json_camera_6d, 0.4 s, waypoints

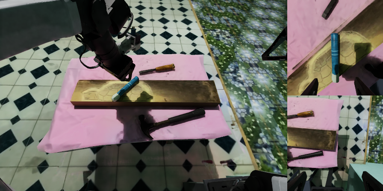R 330 -94 302, -8 12 99, 99 -6 9, 95. L -75 -74 457, 16 34 93, 78 53 -33, 60. Camera 489, 4 -54 -84
{"right": {"position": [0.330, -0.094, 0.302], "rotation": [-0.074, -0.991, 0.110, 0.994, -0.064, 0.088], "gripper": 0.095}, "left": {"position": [-0.075, -0.074, 0.457], "rotation": [0.606, -0.774, 0.185, 0.780, 0.532, -0.330], "gripper": 0.060}}

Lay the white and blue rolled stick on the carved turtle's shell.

{"right": {"position": [0.330, -0.094, 0.302], "rotation": [-0.073, -0.991, 0.110, 0.994, -0.064, 0.088], "gripper": 0.095}, "left": {"position": [-0.071, -0.083, 0.452], "rotation": [0.601, -0.785, 0.152, 0.780, 0.534, -0.326], "gripper": 0.060}}
